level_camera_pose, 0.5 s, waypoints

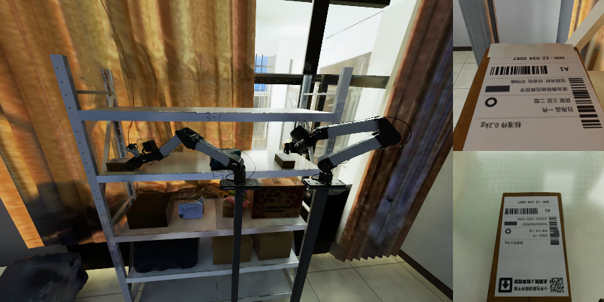R 417 325 948, -9 58 81, 99 2 10, 91. L -616 409 909, -96 28 -9, -9 0 100, 78. Camera 449, 0 33 95, 100 -1 0
R604581487491558581599502510091 L346602477404528491491500600078

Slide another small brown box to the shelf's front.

R604581487491558581599502510092 L345604475405530491491501600071
